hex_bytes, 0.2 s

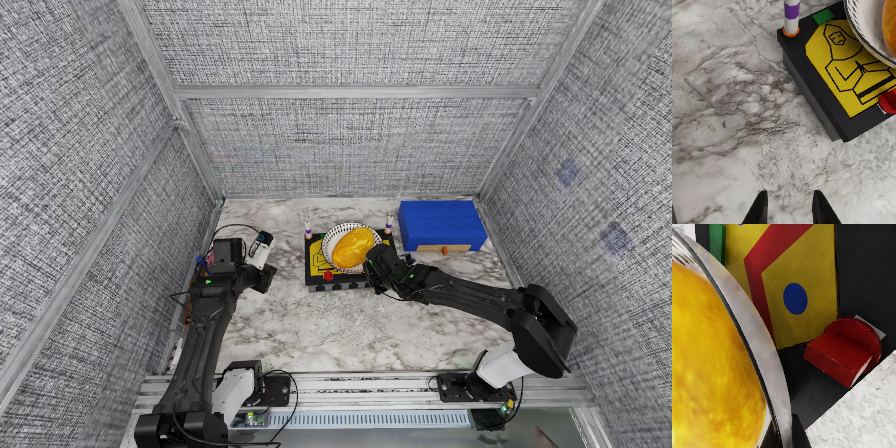R 99 758 436, -32 73 60, 33 68 -65, 8. L -189 689 397, 27 74 61, 91 0 -41, 27. Camera 889, 0 77 63, 100 0 0

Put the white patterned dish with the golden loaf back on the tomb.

7FC82D828800800800FFF800800800800800800B1F
